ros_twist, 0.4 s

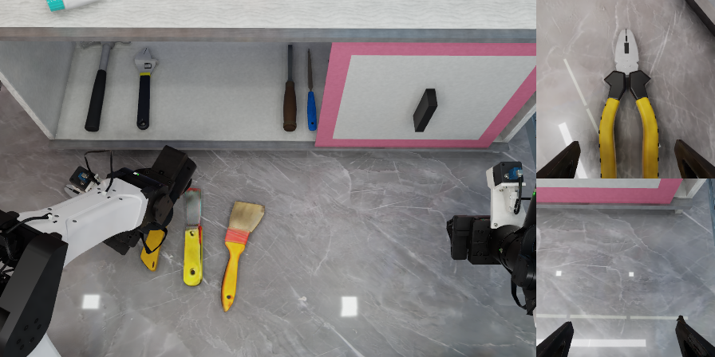R 262 -345 121, 57 0 -82, 0 -100 0, 92. L 317 269 30, 28 54 -80, 88 -47 0, 85. Camera -1 -9 879, 42 1 -91, 0 -100 -1

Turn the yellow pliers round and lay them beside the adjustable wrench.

right_twist: {linear: {x: 0.000, y: 0.000, z: 0.000}, angular: {x: 0.00, y: 0.00, z: 0.00}}
right_gripper: {position: 0.093}
left_twist: {linear: {x: 0.000, y: 0.000, z: -0.023}, angular: {x: 0.00, y: 0.00, z: 0.00}}
left_gripper: {position: 0.086}
